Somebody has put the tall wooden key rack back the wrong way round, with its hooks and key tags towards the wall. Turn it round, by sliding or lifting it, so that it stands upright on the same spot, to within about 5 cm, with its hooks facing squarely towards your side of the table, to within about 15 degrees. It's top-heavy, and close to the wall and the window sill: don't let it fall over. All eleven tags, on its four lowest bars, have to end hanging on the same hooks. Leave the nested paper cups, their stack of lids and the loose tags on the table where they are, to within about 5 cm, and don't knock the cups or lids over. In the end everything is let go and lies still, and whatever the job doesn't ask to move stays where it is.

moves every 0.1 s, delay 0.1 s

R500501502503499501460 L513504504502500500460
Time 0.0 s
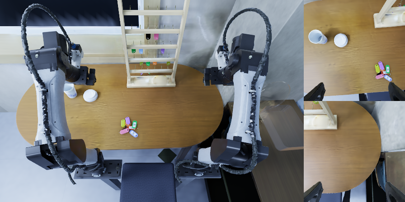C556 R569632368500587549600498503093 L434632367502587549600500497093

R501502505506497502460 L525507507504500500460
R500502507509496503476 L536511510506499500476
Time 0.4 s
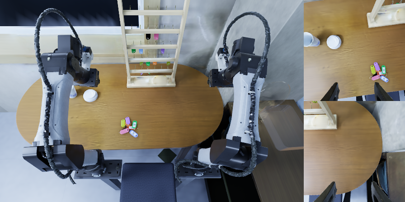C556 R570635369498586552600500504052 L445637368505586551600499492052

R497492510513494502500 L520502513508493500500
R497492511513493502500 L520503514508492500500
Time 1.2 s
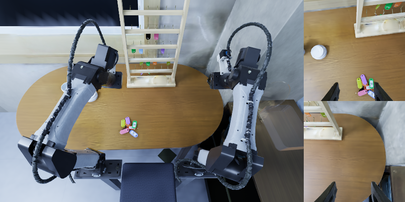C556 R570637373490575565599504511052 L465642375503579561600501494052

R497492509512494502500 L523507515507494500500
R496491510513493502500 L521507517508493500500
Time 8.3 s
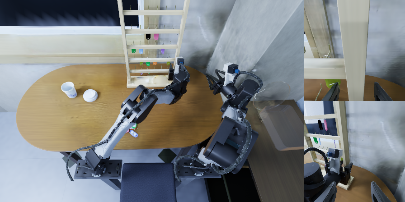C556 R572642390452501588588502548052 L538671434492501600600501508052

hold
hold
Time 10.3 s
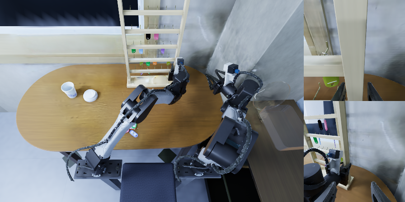C556 R572642390452501588588502548052 L537672434493502600600501507015

R484502500500493500500 L500498499500500500486
R477502500500489500500 L501499495500504500486
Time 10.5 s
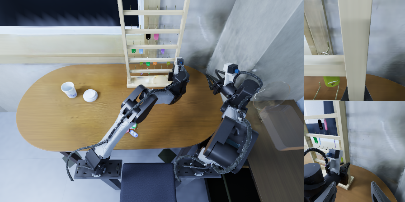C556 R571642390450501587587502550052 L537672434493502600600500507014

R472502499500487500500 L502499491500507501487
R471501499501486499500 L502499483500513501490
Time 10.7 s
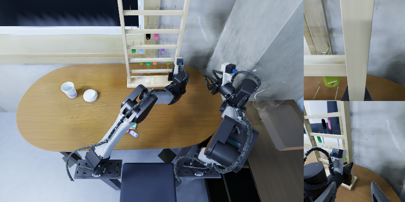C556 R567644390445502584584504555052 L537672433496501600600500504014

R471499499502486499500 L504499478500518501490
R472498499503486499500 L504500473501523501490
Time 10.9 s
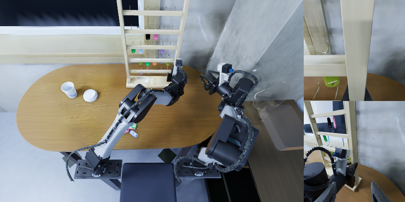C556 R563645390440502580580505560052 L536672430502501600600500498014

R472496499503486498500 L505500471501527501490
R473494499504486498500 L505500470501529501490
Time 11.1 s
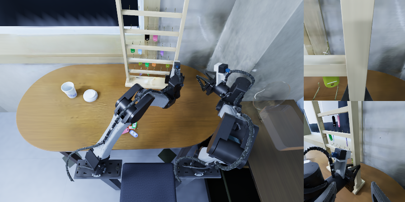C556 R559646390435502576576506565052 L535672425512501599599500488014

R473493499504485498500 L506500470501531501490
R475492500505485498500 L506500469501532501490
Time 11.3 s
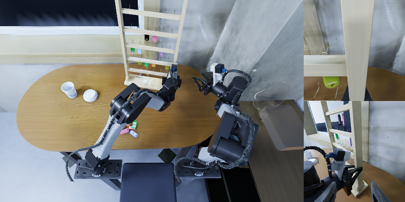C556 R555647390430503571571507570052 L534672421523501597597500477014

R475490500505485498500 L506501467501533501490
R475490499506485498500 L505501465501535501490
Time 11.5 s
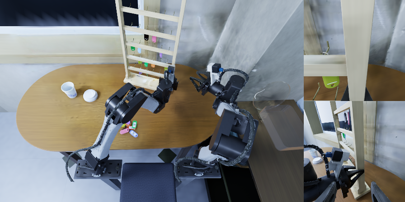C556 R551648390425502566566507575052 L532672417535501594594500465014

R476489499506485498500 L504501464501535501490
R477490499506486498500 L503501463501536501490
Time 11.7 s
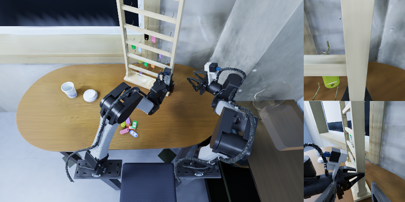C556 R547648390420502561561507579052 L530672413547501588588500453014

R477490500505486498500 L502501462501536501490
R477491499505485499500 L501501461501537501490
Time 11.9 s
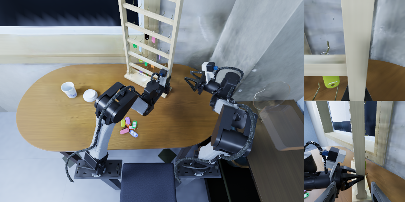C556 R545648390418502557557507582052 L528672410556501583583500444014

R478491499505485499500 L499501460501538501490
R474493499504485499500 L497501460501538501490
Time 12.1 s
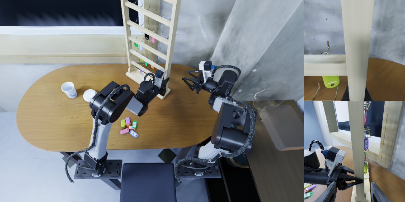C556 R541648390413501549549506587052 L524672406568501573573500432014

R469493499504486499500 L496501460501539501490
R464492499505486499500 L494501460501539501490
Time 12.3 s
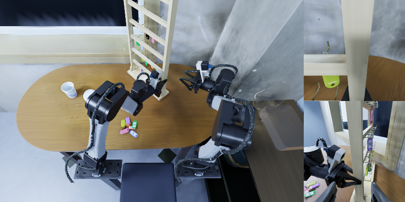C556 R538648390411501545545506589052 L522672404575500566566500425014

R464494500504487499500 L493501460501539501490
R465494501504487499500 L490501460501540501490
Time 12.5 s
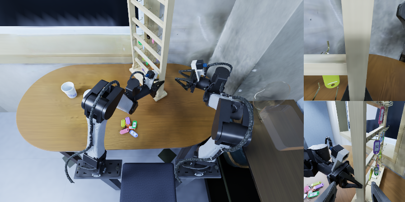C556 R530648390407501536536506593052 L518672401585500552552500415014

R466494502504488499500 L489501460501540501490
R465494502504488500500 L487500463501540501490
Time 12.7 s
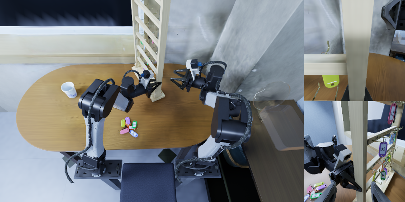C556 R526648390405501532532505595052 L515672399590500544544500410014

R465496501503488500500 L486500466501541501490
R465495501503487500500 L489500470501538501490
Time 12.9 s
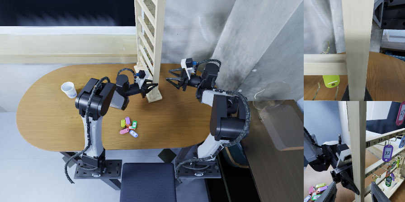C556 R520649390403501526526505597052 L511672397595500531531500405014

R468492501503488500500 L493500472501534500490
R477491501504491500500 L497500475501527500490
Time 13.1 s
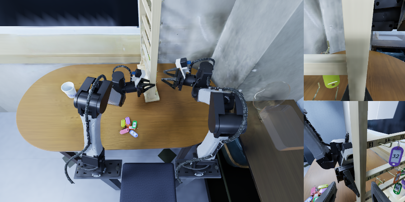C556 R514649390402501518518504598052 L506672396599501517517500401014

R481493500503492500500 L503500477501521500490
R483494501502493500500 L506500479501517500490
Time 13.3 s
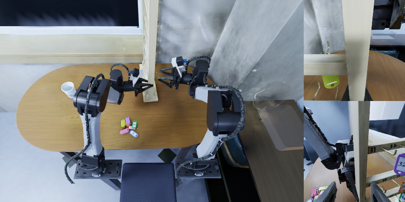C556 R511649390401501514514504599052 L505672395599501511511500401014

R482494501502492500500 L507499481501514500490
R484495500501493500500 L506499483501513500490
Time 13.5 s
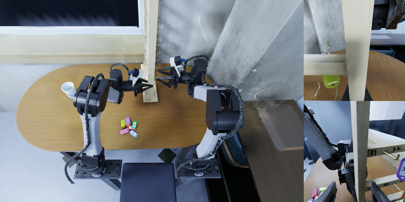C556 R508648391401501511511503599052 L505672394600501509509500400014

R486495500501494500500 L506499484501512500490
R488496500501496500500 L506500484501511500490
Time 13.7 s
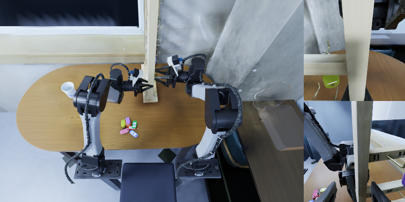C556 R506648390400501508508504600052 L506672394600501507507500400014

R488495501502496500500 L505499486501509499490
R488495501502496500500 L505499489501507499490
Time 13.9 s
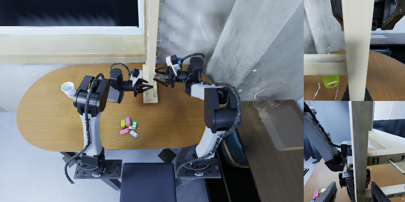C556 R505648390400501507507504600052 L506672393600501504504500400014

R489495502502497500500 L504499492501505499490
R492496501502497500500 L503499495501503500490
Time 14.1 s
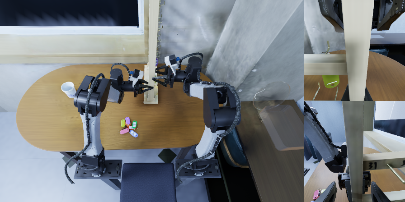C556 R503648390400501505505504600052 L506672391600500499499500400014

R495496501 L502499498
R496496502
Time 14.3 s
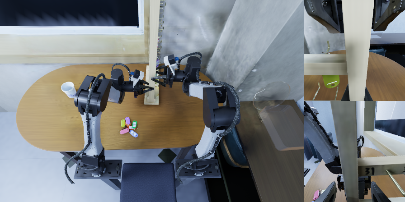C556 R503648390400501505505504600052 L507672389600500497497500400014

R496495502 L499499503
R497495501 L499499503
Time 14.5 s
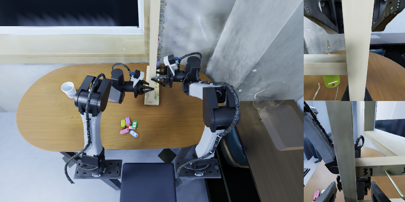C556 R503648391400501505505504600052 L507672389600500497497500400014

R497496501 L499499503
R498498500 L499499503
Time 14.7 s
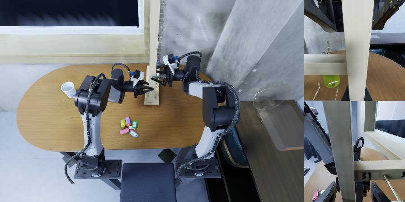C556 R502647391400501504504502600052 L507672389600500497497500400014

L499499503
L499499503
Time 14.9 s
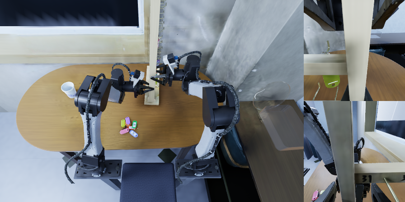C556 R502647391400501504504502600052 L507672389600500497497500400014

L499499503
L499499503
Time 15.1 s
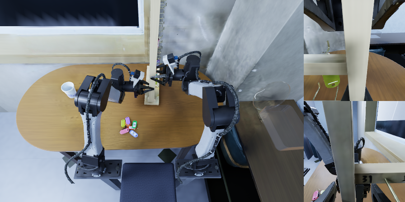C556 R502647391400501503503502600052 L507672389600500497497500400014

L499499503
L499499502
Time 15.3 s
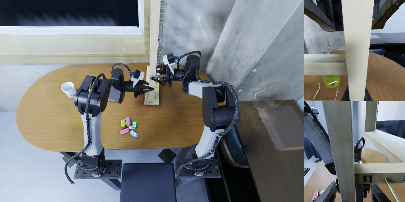C556 R502647391400501503503502600052 L507672389600500497497500400014

L499499502
L499499502
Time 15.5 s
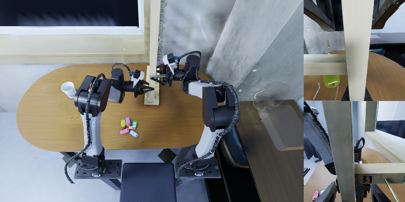C556 R502647391400501503503502600052 L507672389600501497497500400014

L499499502
L499499502
L499499502
L499499502
L499499502
hold
R500500496500500500460 L499499501500499500540
R500500492500500500460 L500500501500499500540
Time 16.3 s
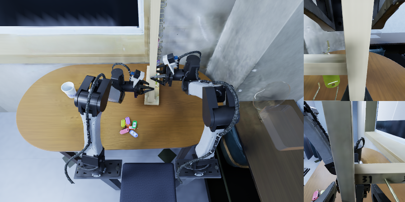C556 R502647391400501503503502600043 L507672389600501497497500400019

R500500492500500500467 L488500502498496499532
R501500495499502500486 L476502502495492499500
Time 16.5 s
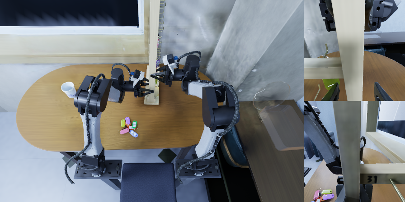C556 R502647390400501502502501600015 L507671389600500497497503400053

R498500495498504500487 L464502501494488499500
R495500495498506500487 L454499504495485499500
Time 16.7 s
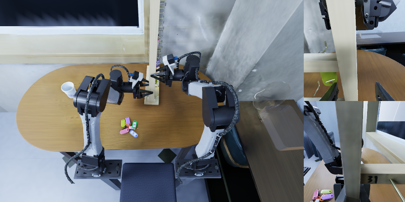C556 R502647390400501502502500600014 L502672388600500502502501400055

R495500495498507500490 L464497505497488499500
R490500497497510501490 L465497504497488499500
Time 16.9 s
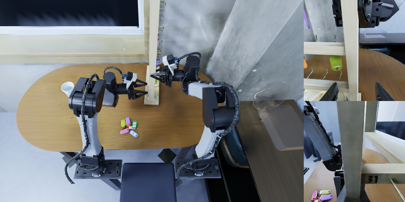C556 R501647390400501505505500600014 L495671389599500510510501401055

R486500498497514501490 L463499503496487499500
R488500500497514501490 L467501502495488499500
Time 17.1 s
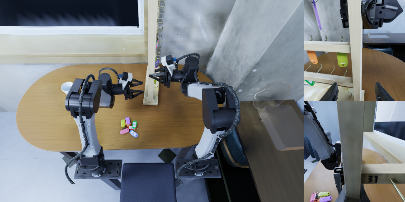C556 R500647389400500507507500600014 L492671389599499514514502401055

R485500503497518500490 L463499503496487499500
R484500507497522500490 L462500502496486499500
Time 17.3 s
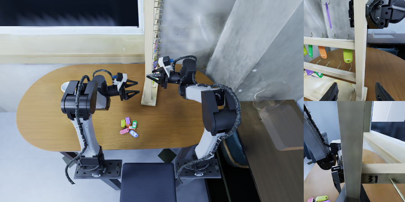C556 R496647389401500513513500599014 L485670389598499522522502402055

R488500508497521500490 L467501501495488499500
R489500513497524501490 L464500501496487499500
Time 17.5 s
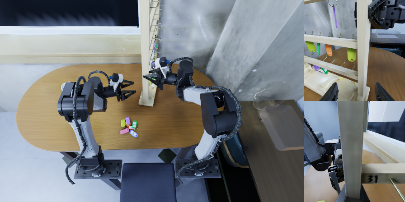C556 R493647388402501518518500598014 L481670389596499527527502404055

R490500517497527501490 L462500501496486499500
R494500517497525501490 L467502500496488499500
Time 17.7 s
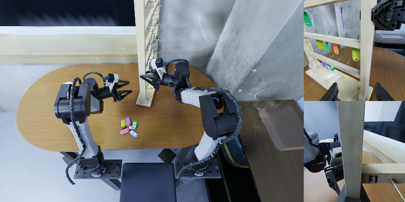C556 R489647388403501524524500597014 L475669389594499533533501406055

R496500522497528501490 L463501500496487499500
R497500526497530501490 L462501499496486498500
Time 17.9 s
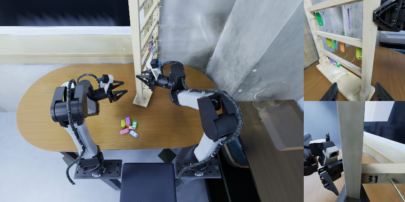C556 R485647389405501531531500595014 L470669388592499540540502408055

R502500525497528501490 L467502499496488498500
R503500531497531501490 L464501499496486498500
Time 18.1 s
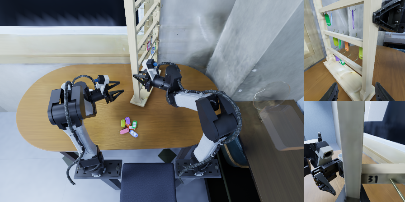C556 R480647390408501539539500592014 L462668388587499548548502413055

R504500536498533501490 L462500498496486498500
R507500535498531501490 L466500498496487497500
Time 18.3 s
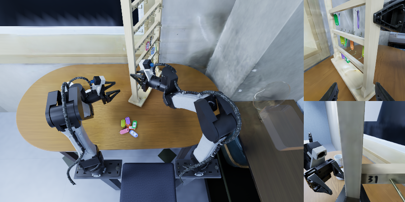C556 R479647391410501545545500590014 L459668387585499552552502415055

R507500540498532501490 L464501498495486497500
R508500544498534501490 L462502497495486497500
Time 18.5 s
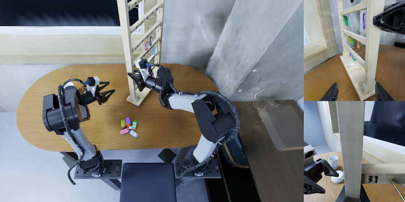C556 R475647393415501553553500585014 L452667387580499560560503420055

R511500542498532501490 L466501497495487497500
R512500545498534501490 L468501498495488496500
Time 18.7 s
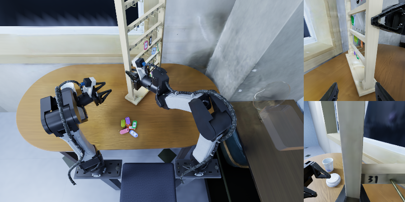C556 R473647396419501559559500581014 L447666386576499564564504424055

R514500548498537501490 L472504498494490496500
R514500553498540501490 L478506499494492495500
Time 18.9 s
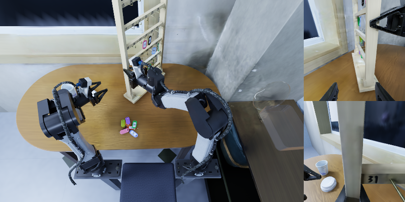C556 R469647400427501568568500573014 L442665386572499569569504428055

R515500554498541501490 L486505500494495495500
R519500554499542501490 L495507500494498495500
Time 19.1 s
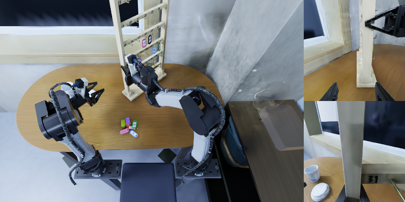C556 R467647405433501574574500567014 L440665385570499572572504430055

R523501553499542501490 L496506500494499496500
R529501541499535501490 L496506500494499496500
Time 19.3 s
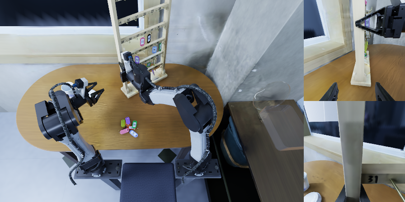C556 R463647412446501584584500554014 L440665385570499572572504430055

R532501537498534501490 L496506501495499496500
R532501533498532501490 L497506501496499496500
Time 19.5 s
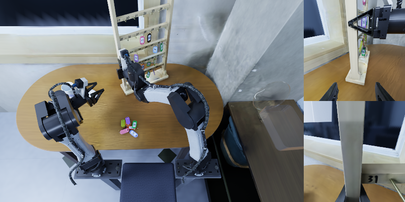C556 R463647416454501589589500546014 L439665385569499572572502431055

R530501534499532501490 L498505501496499497500
R529501526499527500490 L498505501497499498500
